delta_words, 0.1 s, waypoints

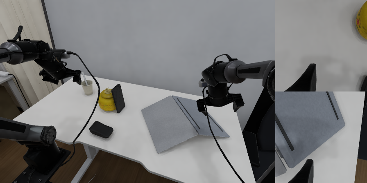R 331 411 451, 42 88 20, 90 -38 -21, 100. L -313 351 576, 2 85 52, 100 -1 -3, 99. Camera 620, 0 58 82, 100 0 0

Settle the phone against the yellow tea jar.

R right 53 up 44 near 87 tipaway 14 cw 12 tipleft 14 close 1 L left 1 ccw 1 open 1
